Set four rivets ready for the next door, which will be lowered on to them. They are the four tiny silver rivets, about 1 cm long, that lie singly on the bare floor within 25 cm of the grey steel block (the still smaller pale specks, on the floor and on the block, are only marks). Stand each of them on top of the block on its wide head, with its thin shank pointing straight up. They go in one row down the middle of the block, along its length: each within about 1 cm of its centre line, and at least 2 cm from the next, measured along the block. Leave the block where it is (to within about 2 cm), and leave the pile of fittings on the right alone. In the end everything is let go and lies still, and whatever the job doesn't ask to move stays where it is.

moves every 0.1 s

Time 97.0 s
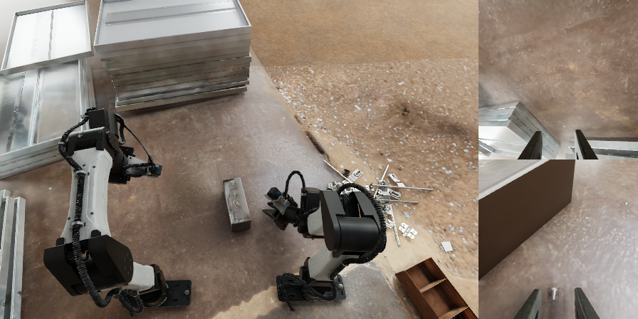C556 R522714346432555548559502581029 L411662351480594528492526404028

R497500498500497502500
R498499499
hold
hold
hold
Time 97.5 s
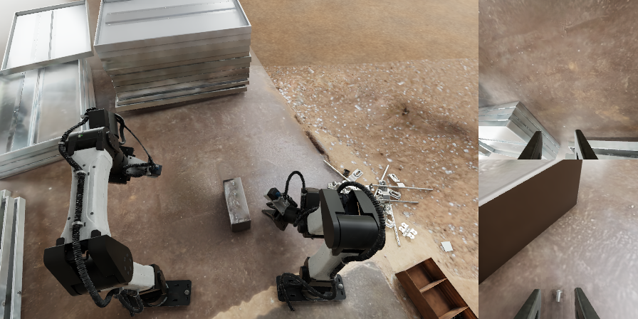C556 R521714345430554547557502582029 L411662351480594528492526404028

hold
R501503500500501499494
R501506500500501499494
R501508500
R502507501
R502504502503501499500
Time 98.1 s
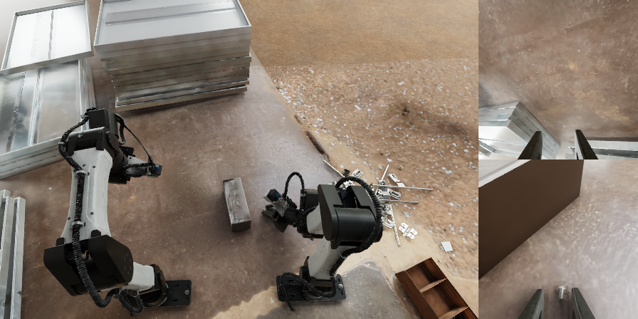C556 R521717344430555545557505582024 L411662351480594528492526404028

R502502502504501499500
R502503502504501499500
R502504501
R501504499
R502504498
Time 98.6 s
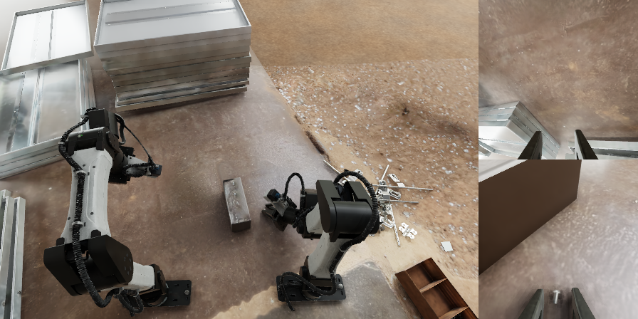C556 R521717346429553547556502583024 L411662351480594528492526404028

R502504497
R502504496
R502504496
R502504496
R502504496
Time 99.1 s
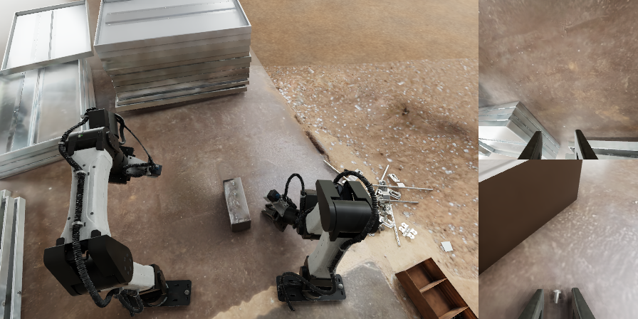C556 R521717346429552547556501583024 L411662351480594528492526404028

R502504497
R502504498
R502503499
R502503499
R502503499
R502503499
R502503499
R501503498
R501503499
R502503499
R501503498
R501503499
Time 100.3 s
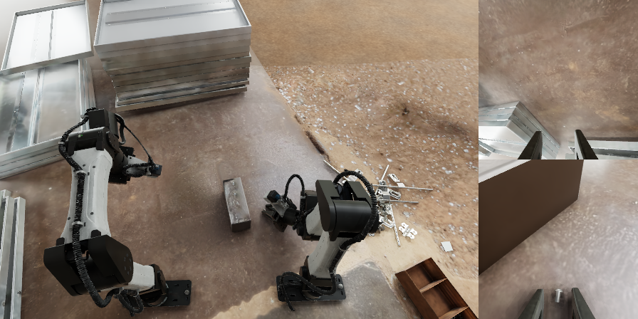C556 R521717345429552548556501583024 L411662351480594528492526404028

R501502499498500499476
R501503499498500499476
R502502500499501499492
R502502500
R502502500
R502502500
R502502500
R502502500
R502502500
R502502500
R502502500
R502502500
R502502500
R502502500
R502498500
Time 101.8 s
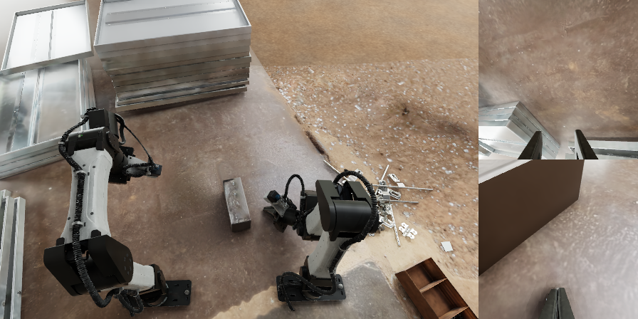C556 R521717345429552548556501583002 L411662351480594528492527404028

R502493500499500499499
R501490500498499497499
R500487500497496496499
R498484502498493496499
R495481503499491497499
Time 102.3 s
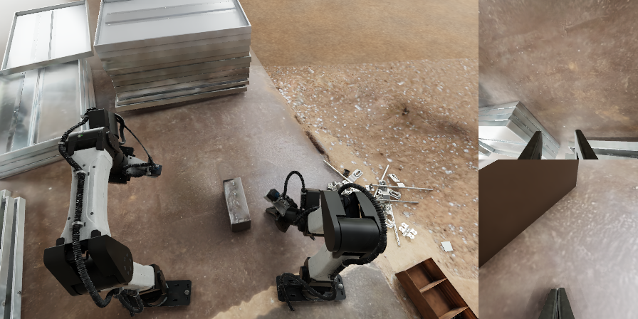C556 R523717344435561544558503581002 L411662351480594528492527404028

R493478503500490497499
R493477503500489496499
R491475503500487496499
R490475503500486496499
R490474502499485495499
